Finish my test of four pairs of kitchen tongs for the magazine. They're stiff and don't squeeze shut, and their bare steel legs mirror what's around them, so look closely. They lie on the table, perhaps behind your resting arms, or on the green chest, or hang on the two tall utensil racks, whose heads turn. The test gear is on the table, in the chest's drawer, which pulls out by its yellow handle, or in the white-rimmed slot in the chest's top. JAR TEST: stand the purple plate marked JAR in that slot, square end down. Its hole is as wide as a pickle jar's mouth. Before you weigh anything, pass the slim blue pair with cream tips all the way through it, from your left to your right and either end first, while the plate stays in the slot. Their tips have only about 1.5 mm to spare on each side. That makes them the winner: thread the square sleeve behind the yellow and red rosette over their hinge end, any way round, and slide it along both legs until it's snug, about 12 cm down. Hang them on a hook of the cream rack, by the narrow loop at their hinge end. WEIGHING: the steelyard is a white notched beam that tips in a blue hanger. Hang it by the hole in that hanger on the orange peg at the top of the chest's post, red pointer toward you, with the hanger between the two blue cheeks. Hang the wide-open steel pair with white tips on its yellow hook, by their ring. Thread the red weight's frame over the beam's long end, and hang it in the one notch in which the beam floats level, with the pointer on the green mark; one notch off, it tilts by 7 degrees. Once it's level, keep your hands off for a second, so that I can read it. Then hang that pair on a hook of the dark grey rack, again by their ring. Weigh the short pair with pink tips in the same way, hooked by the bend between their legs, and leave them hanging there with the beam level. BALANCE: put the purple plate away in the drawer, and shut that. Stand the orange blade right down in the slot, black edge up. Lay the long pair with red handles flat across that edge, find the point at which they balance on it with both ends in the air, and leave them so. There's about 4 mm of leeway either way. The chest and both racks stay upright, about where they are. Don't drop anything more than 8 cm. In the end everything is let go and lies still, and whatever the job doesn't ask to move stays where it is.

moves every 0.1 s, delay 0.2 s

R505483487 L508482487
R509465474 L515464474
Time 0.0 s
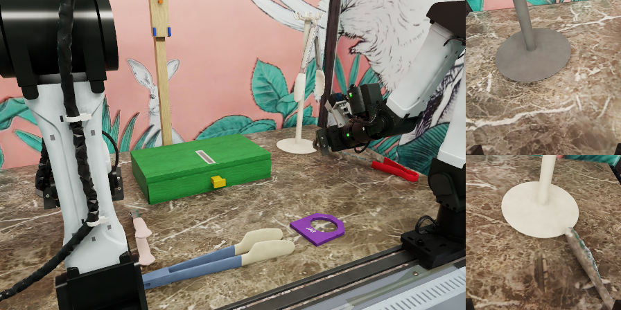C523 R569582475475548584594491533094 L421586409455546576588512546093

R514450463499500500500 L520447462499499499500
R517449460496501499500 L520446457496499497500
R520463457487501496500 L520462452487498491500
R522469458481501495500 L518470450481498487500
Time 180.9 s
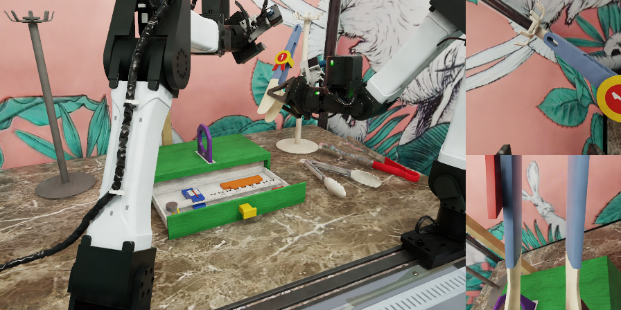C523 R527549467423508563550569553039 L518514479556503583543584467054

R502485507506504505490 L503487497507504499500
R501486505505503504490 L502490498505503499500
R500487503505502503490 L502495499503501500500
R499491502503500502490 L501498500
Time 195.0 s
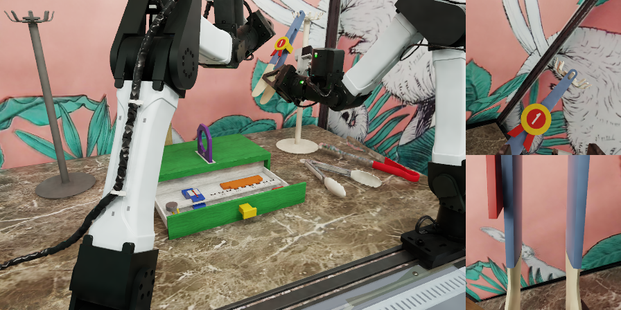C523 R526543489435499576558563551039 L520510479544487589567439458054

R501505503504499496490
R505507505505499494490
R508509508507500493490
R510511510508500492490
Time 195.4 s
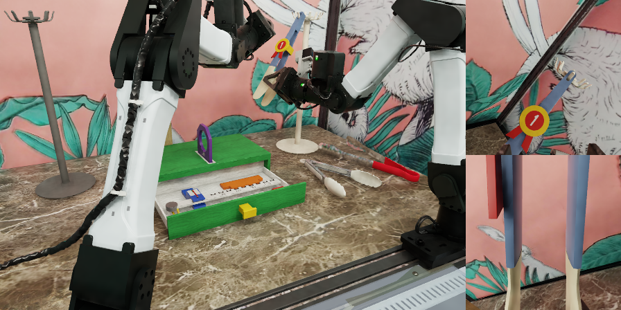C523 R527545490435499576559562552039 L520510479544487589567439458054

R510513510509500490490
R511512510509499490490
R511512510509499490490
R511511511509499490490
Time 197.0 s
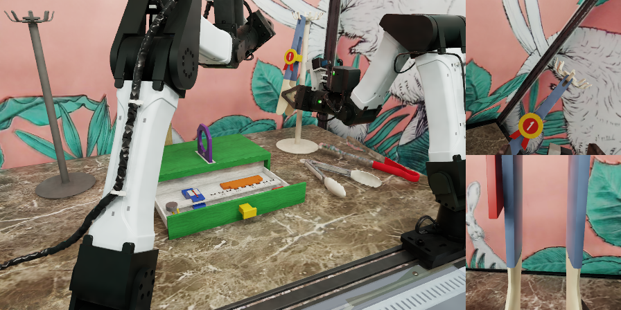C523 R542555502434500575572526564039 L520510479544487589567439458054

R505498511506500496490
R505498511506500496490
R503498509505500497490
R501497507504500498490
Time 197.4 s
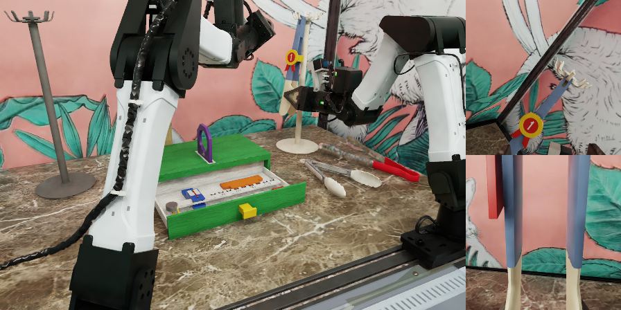C523 R544556504434500575573521565039 L520510479544487589567439458054

R500497505503500499490
R499497504
R499497504
R499497504
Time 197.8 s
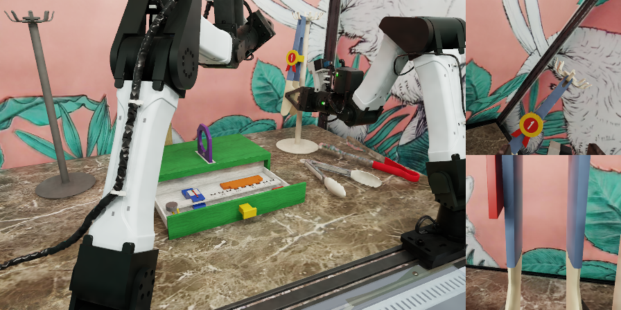C523 R545556505434499575573518565039 L520510479544487589567439458054

R499496504
R499497503
R499497501
R500499500
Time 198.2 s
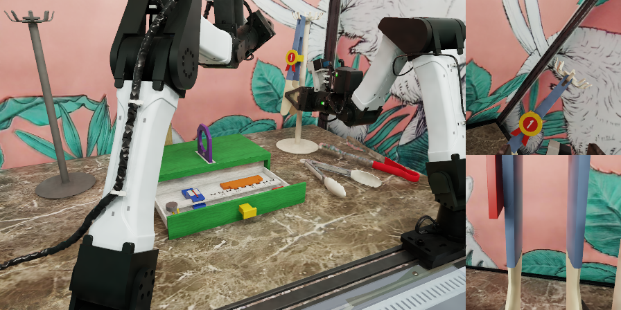C523 R545556506434498575573517566039 L520510479544487589567439458054

hold
hold
R500500500500500500514
R499499500500500500514
R505500493500500500513
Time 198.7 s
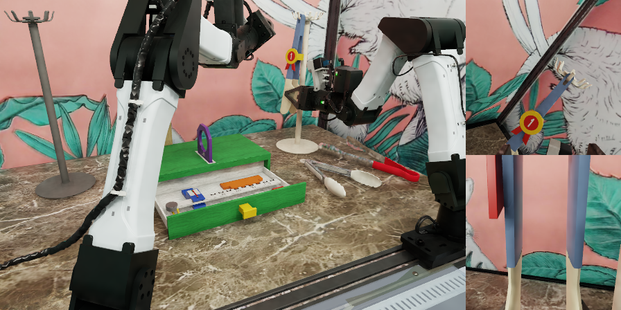C523 R545555506434498575573516566039 L520510479544487589567439458054

R511504487
R516507480
R518506477497500499500
R513500480
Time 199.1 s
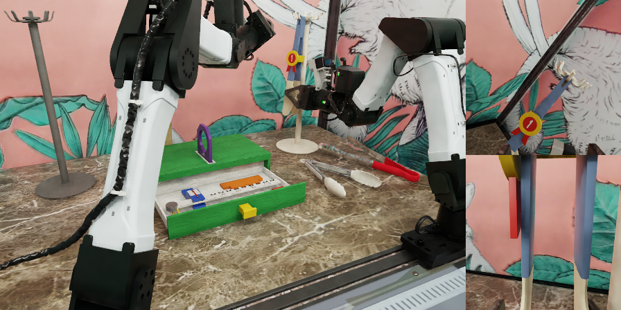C523 R546555505434496575574515566051 L520510479544487589567439458054

R509499482
R508501483
R508504484
R508504486
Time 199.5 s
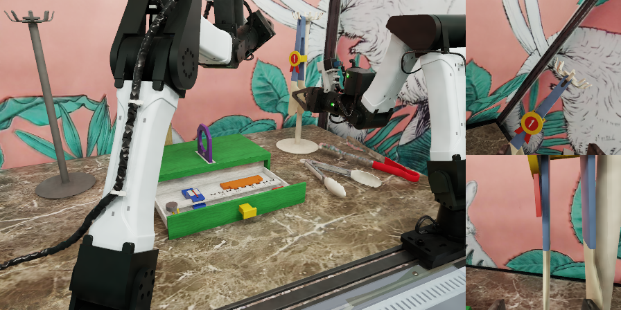C523 R551555501434496575574515566051 L520510479544487589567439458054

R507503487
R507504487
R507504486497500500500
R506504488497500500500
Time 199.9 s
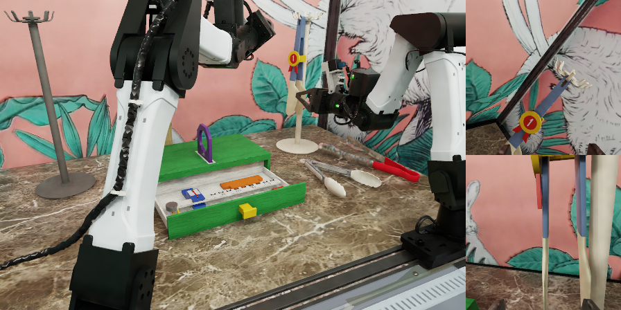C523 R553555498434495575574515566051 L520510479544487589567439458054

R504504490497500500500
R502504493497499500500
R502505493496500500500
R502505494496500500500
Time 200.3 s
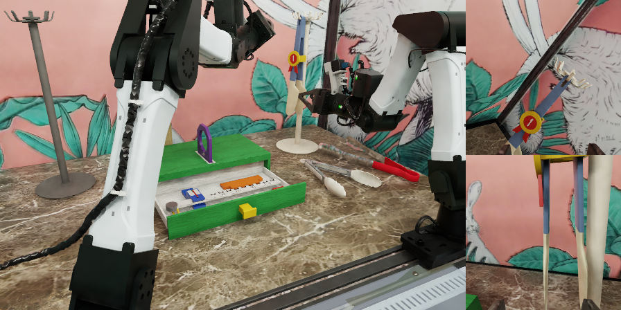C523 R554554496434495575574514566051 L520510479544487589567439458054

R502506494496500500500
R501505496496500500500
R501506497496500500500
R501505499497500499500
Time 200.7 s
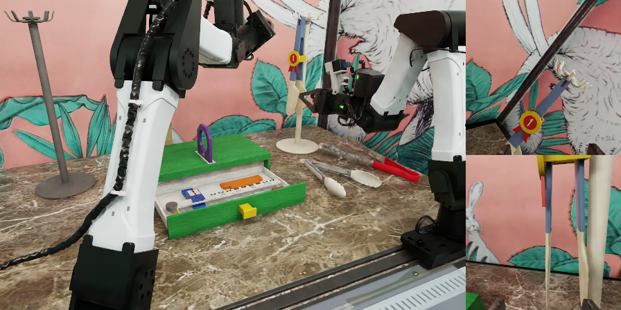C523 R555554495434495575574514566051 L520510479544487589567439458054

R500505499
R500503500
hold
hold
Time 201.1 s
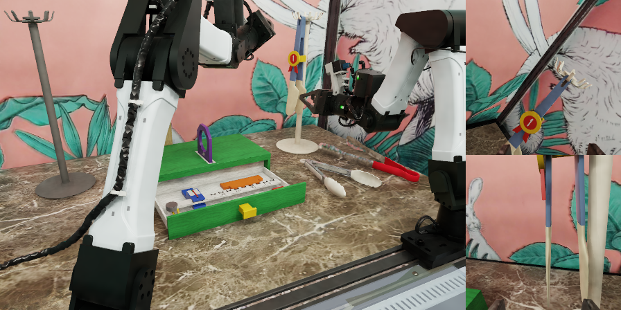C523 R555555495434497575574516566051 L520510479544487589567439458054

hold
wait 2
R488503492496500498500 L494501493498500502500
R476508484492501495500 L487503487496499504500
R467511479489501493500 L483504481495498505500
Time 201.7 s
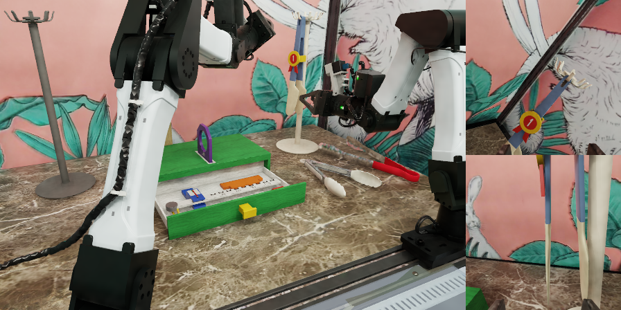C523 R555556495434498575574516565051 L520510479544487589567439458054

R462515476487502491500 L479498475495497506500
R466522478485504489500 L476488471497497505500
R471526479484505488500 L476485471498497505500
R473527478484505488500 L472491467497497507500
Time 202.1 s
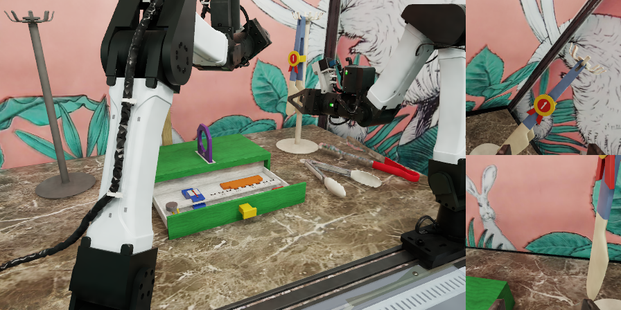C523 R544556487432507573573519566051 L517516476543496590571439464054

R473525478485505487500 L469499465495496508500
R473519478486505488500 L467504463493496509500
R472514479487506489500 L468503461493496509500
R473511479488506489500 L468503460493496509500
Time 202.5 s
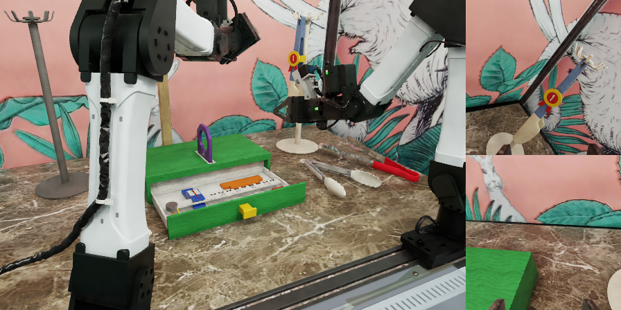C523 R533563478434526571575520563051 L508514467540502592575442469054

R474512477487506489500 L468506459493497509500
R484509485490506492500 L477506470494498507500
R485508484491506492500 L478508470494498507500
R483508481490506492500 L478511467493498508500
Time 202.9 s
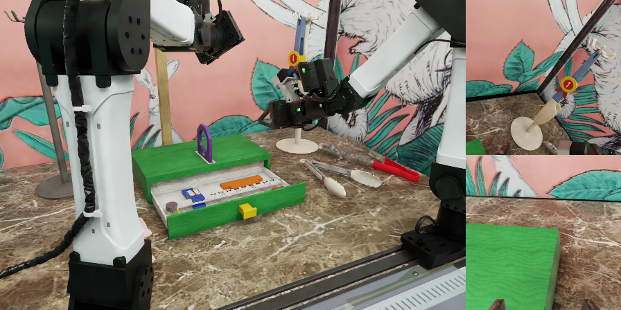C523 R523566469438542567578519560051 L498514456535511593581446476054

R474506475489505491500 L472515461491498509500
R479504481492503493500 L477507468494498507500
R483510482491504491500 L478506467495499506500
R484518479489505489500 L478511465494499507500
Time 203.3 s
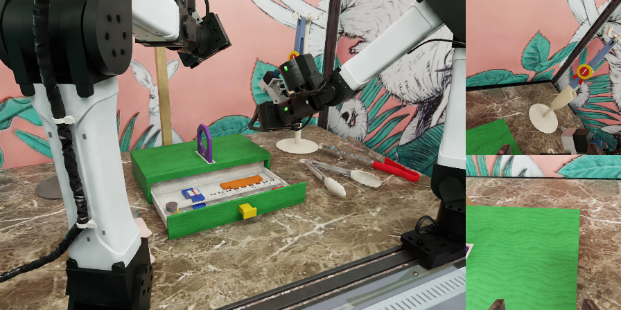C523 R516567462442552563580518557051 L490517448530519593585451482054

R478519474488505487500 L473517461491498508500
R481516477491504490500 L480511469494499506500
R487516481492504491500 L481510467494499506500
R492517484492505490500 L480515465493500507500
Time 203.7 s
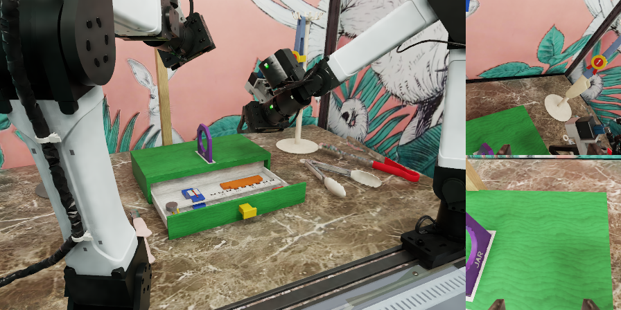C523 R509568454447561559581517555051 L482518440526525593589455488054

R487515482492505490500 L474519460491499508500
R487511485494503492500 L481513468493499506500
R488511484495503493500 L482513467493500506500
R490513485495504492500 L481516465492500507500
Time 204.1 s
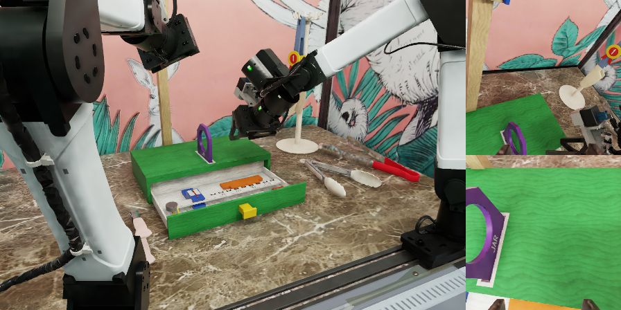C523 R505570449453569554583516553051 L474520431521531593591460493054

R486513483494503491500 L475520460491499508500
R489511486495503493500 L483515467493500506500
R491511488496503493500 L485515466493501506500
R493512488496503492500 L484518465492501506500
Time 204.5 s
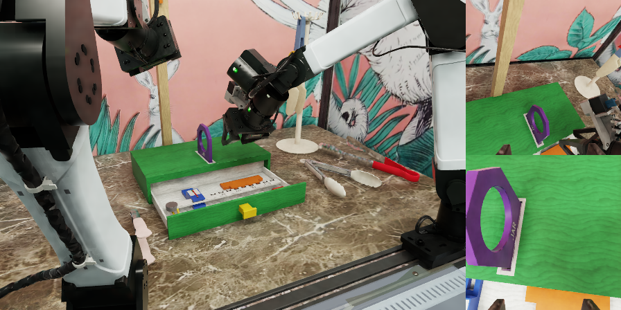C523 R500572444456575550585515551051 L466521422515537591594466498054

R488512487496503492500 L478520459490499507500
R491511489497502493500 L486516467492500505500
R492511488497502493500 L487516466492501505500
R492512487497503493500 L486519465491501505500
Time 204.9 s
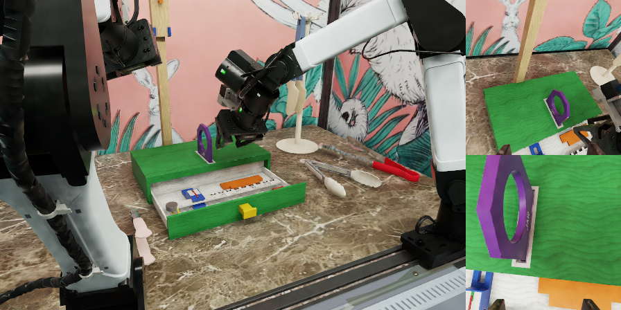C523 R497573440460579547586514550051 L458523413510543590596472503054

R487512485496502492500 L480520459490499506500
R490512488497502493500 L489517467493501505500
R487514482496502491500 L491518466492502505500
R484517476494503489500 L490519464491502505500
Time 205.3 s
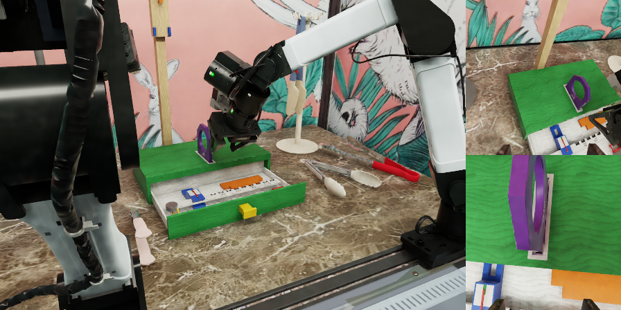C523 R494574436463582544586512549051 L450525404503549587597478509054

R476520468492503487500 L484520459490500505500
R485519474493503489500 L493516467493502504500
R491522473492503487500 L496515467493502504500
R494523471491504486500 L495515464493502504500
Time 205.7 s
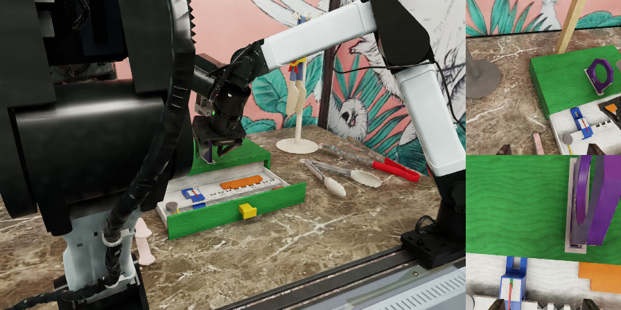C523 R486575430468586539587511548051 L443528394496555583598485515054

R487523468491503486500 L490516460492500505500
R491523468492502487500 L496514467493501504500
R502520477494501489500 L503513473494503503500
R510516488497502491500 L505511476495504502500
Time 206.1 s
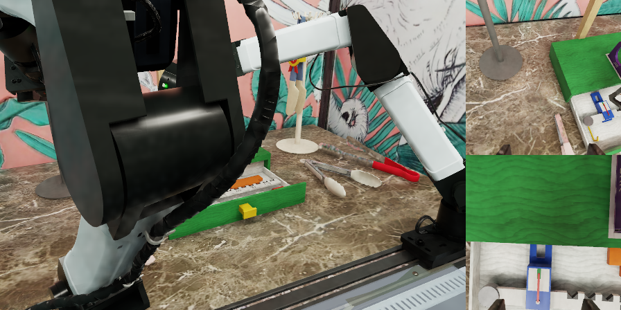C523 R479578423475591533589508545051 L436531384489560579597491521054

R509513495499502493500 L504510476496502502500
R506511496499501494500 L505509479497502501500
R504511497500501495500 L508507484498503501500
R503510497500500496500 L508507487499503500500
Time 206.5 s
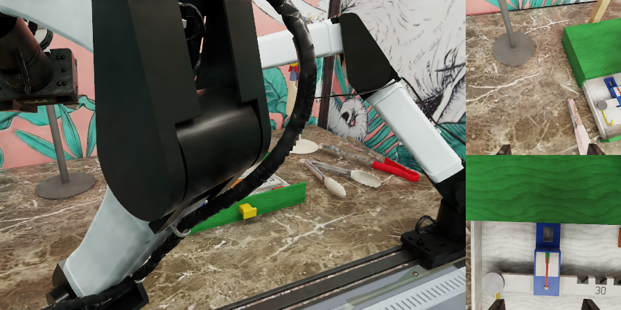C523 R480580420480593530590505544051 L433534377485564576597497523054

R502510497500500497500 L508507489499503500500
R501508497 L508507489
R500505498 L508507490499503499500
R500502499 L508508490499502499500
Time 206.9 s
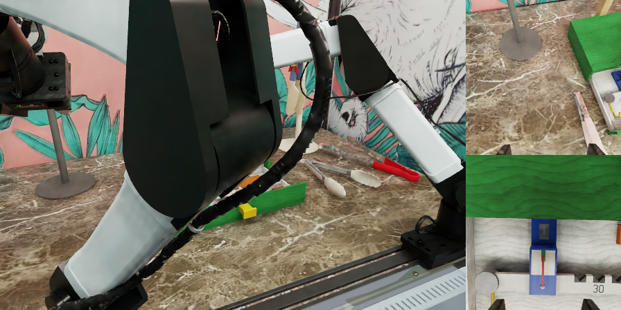C523 R480581419482594530590503543051 L432534373482565574597500523054

L510507493499502498500
R499498501 L511506495500503498500
R499498501 L511506497500503497500
R499498501 L510505498500502497500
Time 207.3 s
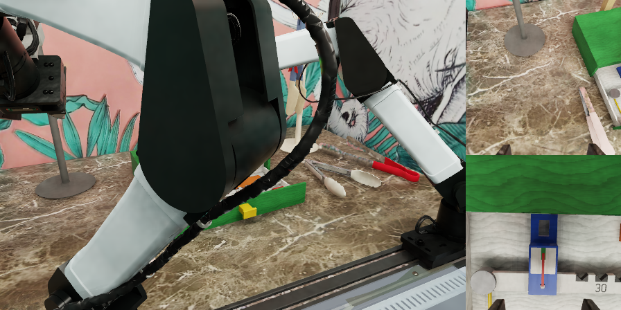C523 R481583418484594529590502544051 L431535370481565573597502524054

R499498501 L510505498501502497500
R499498501 L510504498501502497500
R499498501 L509504499501502497500
L506504499
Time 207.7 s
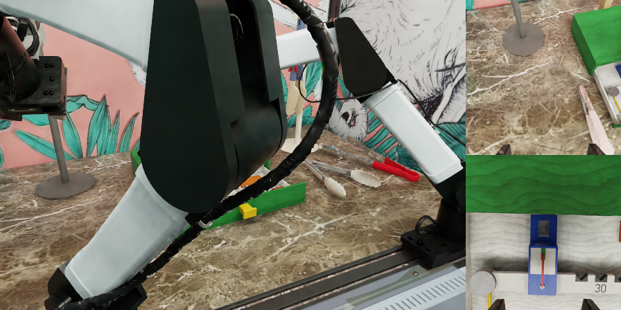C523 R481583419484594530590502544051 L432535370482565573597502523054

L503503500
L501502500
hold
hold
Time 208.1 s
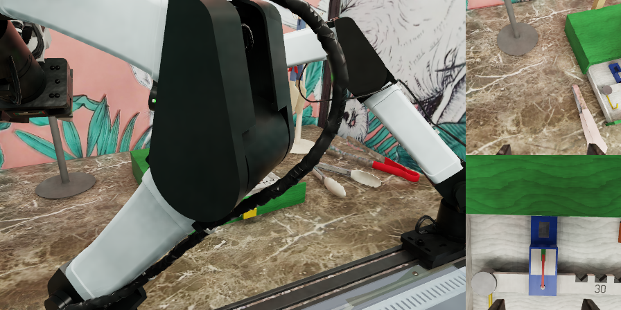C523 R480582419483594530590502543051 L434536370484565574598500521054

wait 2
R499506502
R498512504
R497516505
R499517504
R502520505
R503520505500501497500
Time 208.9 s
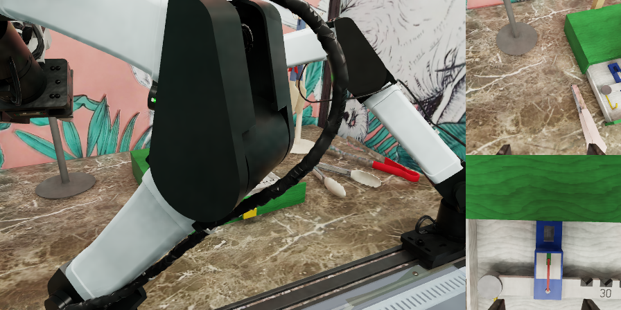C523 R479583419481593530590504543051 L434536370484565574598500521054

R503520505500500497500
R503521506500500497500
R503520506500500497500
R503519506500500497500
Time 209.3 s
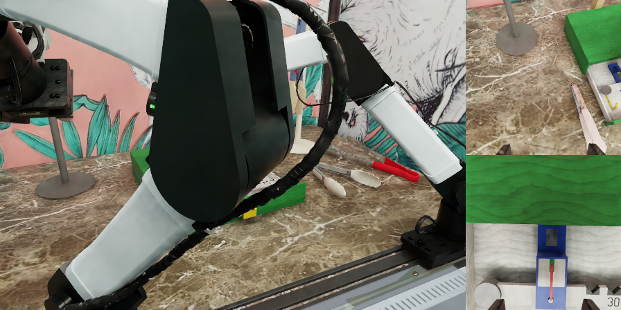C523 R478586419481593530590504543052 L434536370484565574598500521054

R504517505500500497500
R505514505500500497500
R505511504
R505511504
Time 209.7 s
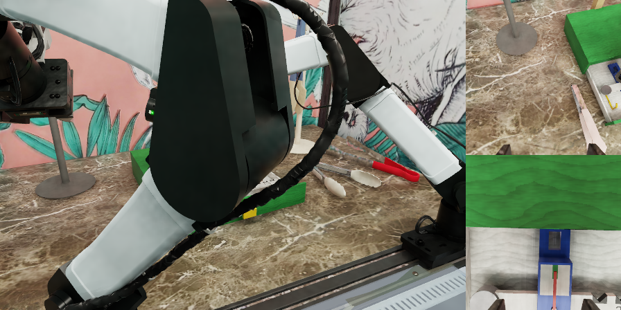C523 R477588419482593530590503543052 L434536370484565574598500521054

R505511504499500497500
R505511504499500497500
R505510503
R505507503
R503503501
hold
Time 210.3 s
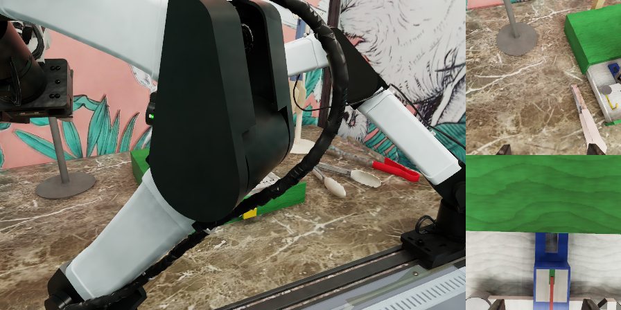C523 R478590420484594530590502543052 L434536370484565574598500521054

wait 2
R499504501
R498508502
R498507502
R499510502
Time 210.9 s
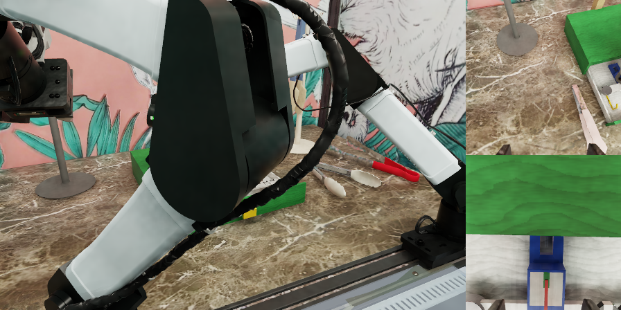C523 R479591421484594530590501543052 L434536370484565575598500521054

R499510502
R498509502
R498510502
R498510502
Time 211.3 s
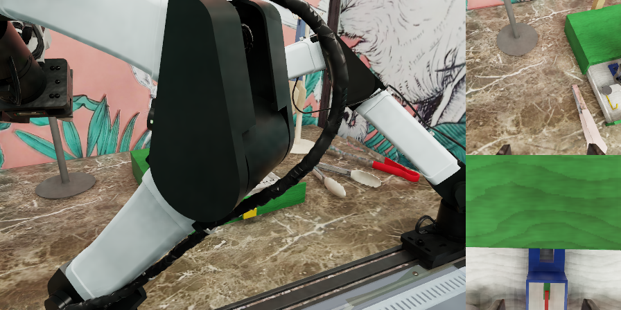C523 R478594422484594531590501543052 L434536370484565575598500521054

R498509501
R499507501
R499504500
R500503499
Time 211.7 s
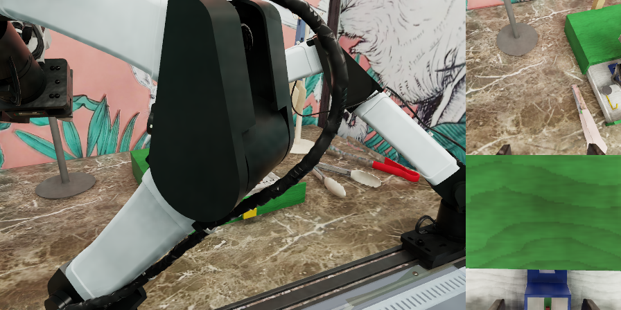C523 R478596422484594531590501543052 L434536370484565575598500521054

R500502499
R500502499499500500460
R500502499499500500460
R500502499499500500467
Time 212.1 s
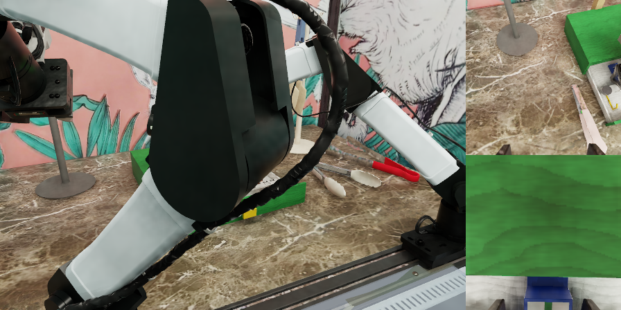C523 R478597423484594531590501543042 L434536370484565574598500521054

R500502499499500500473
R500502499500500500473
R500502499500500500473
hold
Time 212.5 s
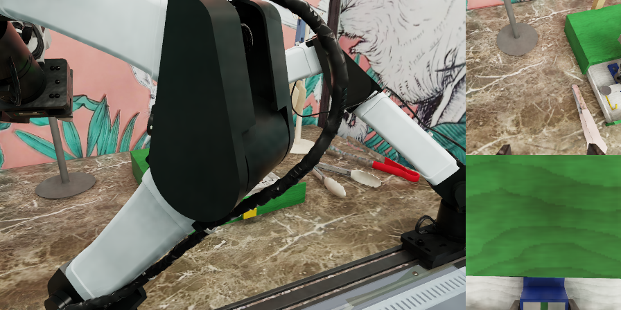C523 R478597423484594530590501543028 L434536370484565574598500521054

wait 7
R500496499 L502493510501501495500
R500490499 L504487521503502490500
R500486499 L505480531505502485500
R500481499 L504474535507501484500
R500477499 L505471537508500483500
R498474500 L507469540509501481500
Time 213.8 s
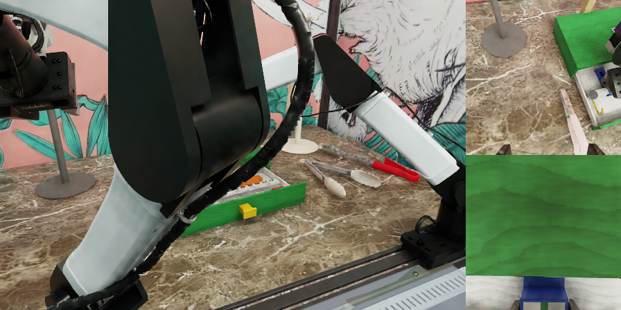C523 R478597422485594530590501544028 L435535376494566575598489518054

R497475501 L507472533508501484500
R496474501 L508470533509501484500
R497473501 L510469535509502483500
R497473501501500503490 L510471532508502485500
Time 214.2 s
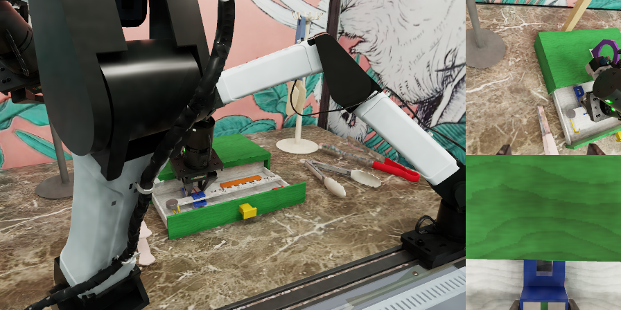C523 R479594422486595529590500544028 L435531387506564577594471517054

R496472501501500503490 L510471535508502484500
R497470501502500503490 L511470537508502482500
R496469502502500504490 L510471533508503484500
R496469502502500504490 L510470534508503483500
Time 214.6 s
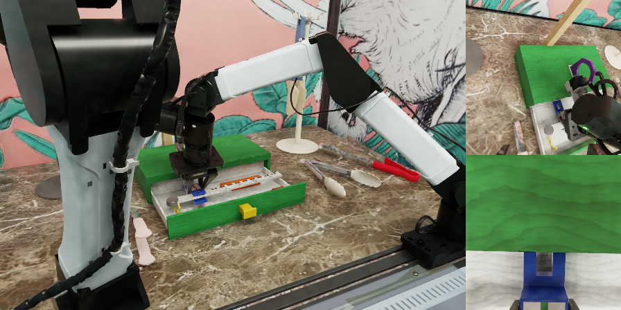C523 R479592422487595529590499544028 L437526397516559579588456515053

R497467502502500504490 L511469536508503482500
R496466502502500504490 L511469532508503485500
R495461503505500506490 L511469534509504484500
R495456503507499506490 L511467535509504482500
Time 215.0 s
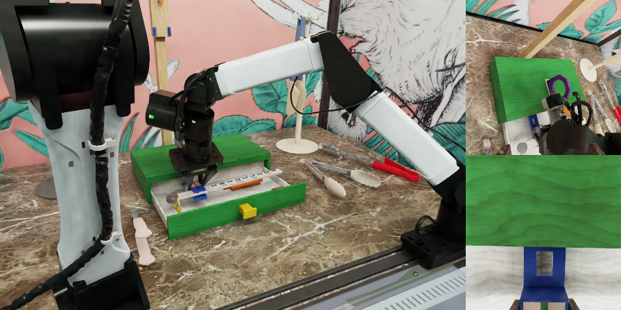C523 R479590422487595529590499544028 L439521408526552581580441512053

R496456504507500507490 L511469532508504484500
R494443508512500510490 L511468534508504483500
R491431511517499513490 L512466535508505482500
R491430510517499514490 L510468530508504485500
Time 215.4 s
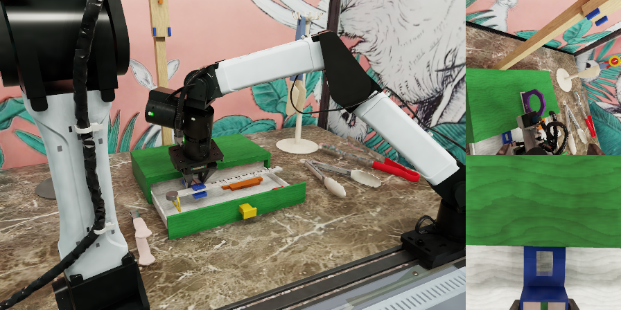C523 R479589422487595530590499544028 L441516419536543583569428508053

R488423514521498516490 L510468530508505485500
R488423514520499516490 L508474518506504490500
R488423514518500516490 L507477511506503494500
R487423513517501516490 L506482504505503497500
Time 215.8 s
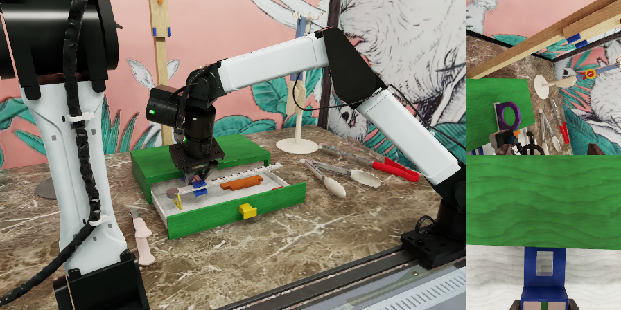C523 R479588423485593534589497546028 L442511428543534584556418505053

R487422513516502517490 L506484502505503499500
R487422513515502517490 L506486501504503500500
R487422513515502517490 L506487501504502500500
R487423513515502517490 L505489501503502501500
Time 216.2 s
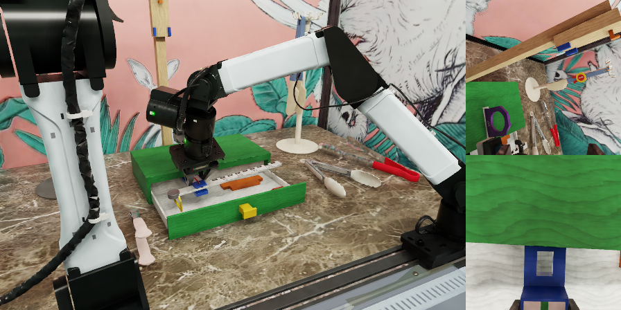C523 R479588423485592536588496547028 L443509430545531584553415503053

R487424514515502517490 L503493500
R488425513514503517490 L502495500
R488429513513502516490
R485423517518502519490 L502497511501501495500
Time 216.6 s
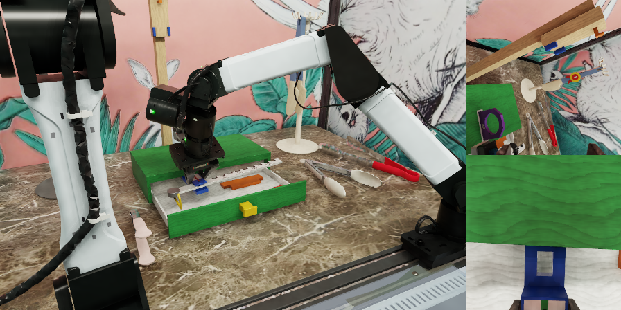C523 R479586423485591538588495547028 L444506431546528584553415499053

R482422521521501520490 L503491521502502489500
R480426524524500521490 L504485530502503485500
R478430526526500521490 L502487523502502488500
R478441528526500520490 L500489512502501493500
